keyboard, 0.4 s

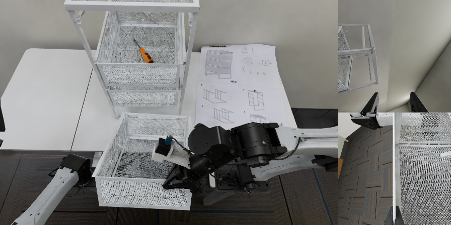R 5 544 96, -73 60 -33, 5 52 85, 3. L -309 276 199, 27 -34 90, -11 -94 -33, 45. Camera 828, 1 87 50, 100 -2 0

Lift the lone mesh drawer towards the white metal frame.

R> r1 x3
